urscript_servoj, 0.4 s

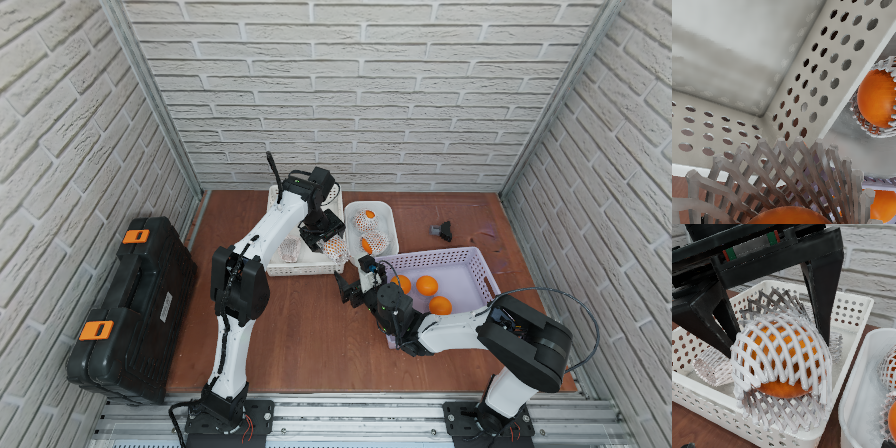R joints 54 97 35 53 23 3, 317 17 158, 85 51 -14, 51 -86 0, 80. L joints -24 124 121 -75 14 -58, 406 75 152, 9 -31 -95, 52 -79 31, 66. Camera -130 58 897, 63 0 -78, 1 -100 0
servoj([0.9469, 1.6947, 0.6150, 0.9319, 0.4054, 0.0569]) # right
rq_move(37) # right
servoj([-0.4235, 2.1621, 2.1158, -1.3084, 0.2475, -1.0175]) # left
rq_move(74) # left

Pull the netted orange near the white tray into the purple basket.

servoj([0.9149, 1.8422, 0.7375, 0.9729, 0.3815, 0.2132]) # right
rq_move(36) # right
rq_move(103) # left
